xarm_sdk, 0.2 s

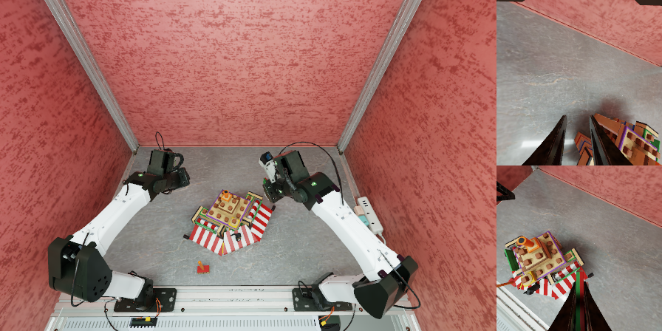R 300 -117 265, 54 35 -77, 55 -83 1, 7. L 382 203 194, 63 -16 -76, 14 -94 31, 32. Camera -122 -36 893, 63 -1 -77, -1 -100 1
right.set_servo_cartesian([300.1, -117.2, 264.6, 179.5, -39.9, 33.8])
right.set_gripper_position(68)
left.set_servo_cartesian([381.8, 203.3, 194.5, 157.8, -34.5, 21.4])
left.set_gripper_position(297)

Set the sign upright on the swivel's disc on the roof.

right.set_servo_cartesian([285.6, -79.9, 271.3, 180.7, -39.3, 42.5])
right.set_gripper_position(0)
left.set_servo_cartesian([381.8, 203.3, 194.4, 157.9, -34.4, 21.3])
